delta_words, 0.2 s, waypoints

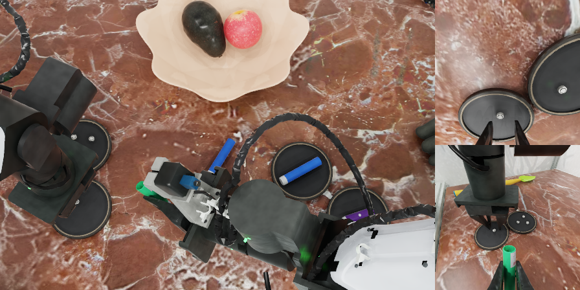R -83 626 168, -86 33 39, 41 0 91, 14. L -204 689 186, 2 100 -1, 48 0 87, 23. Camera 718, -1 94 35, 100 1 0

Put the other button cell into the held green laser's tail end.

R right 0 close 7 L left 3 down 9 cw 1 tipleft 1 open 1
